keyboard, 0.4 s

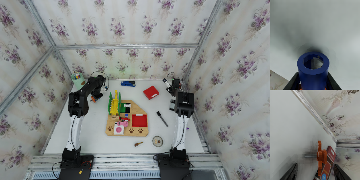R 361 846 756, 20 59 78, 63 -69 36, 62. L -355 849 618, -36 93 6, 67 31 -68, 43. Camera 887, 0 77 64, 100 0 0

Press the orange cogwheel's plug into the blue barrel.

R> d1 x1 L> x43
